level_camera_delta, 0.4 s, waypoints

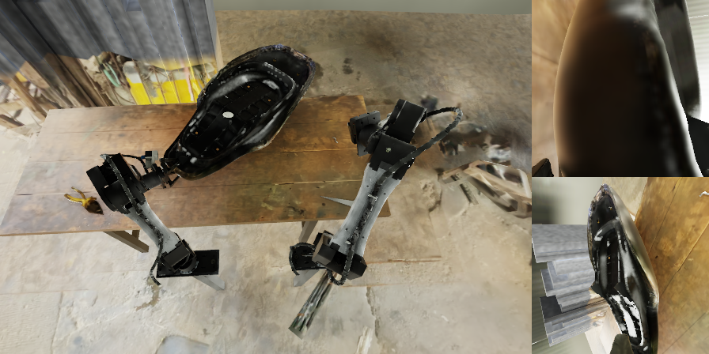R 233 601 469, -22 56 80, 27 82 -50, 0. L -329 927 520, 78 17 60, 22 -98 0, 92. Camera 989, 0 89 46, 100 0 0

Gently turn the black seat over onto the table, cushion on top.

R500500500 L504503506500503503460
